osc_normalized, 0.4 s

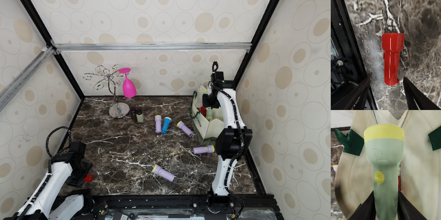R 463 -319 217, 37 1 -93, -7 -100 -3, 35. L 120 347 58, 1 19 -98, 99 -17 -2, 69. Camera -120 -59 878, 64 -2 -77, -1 -100 1

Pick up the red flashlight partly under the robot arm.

[0.039, 0.005, -0.343, 0.099, 0.133, 0.016, 0.58, 0.016, 0.033, -0.169, 0.007, -0.009, 0.002, -0.46]
